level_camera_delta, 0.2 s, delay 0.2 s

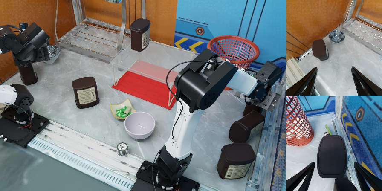R 435 700 735, 44 71 55, 78 0 -63, 94. L -436 621 898, -18 63 76, 97 -2 25, 82. Camera 807, 0 68 73, 100 0 0

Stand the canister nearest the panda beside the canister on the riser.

R512516516501499498501 L461520508503482500501
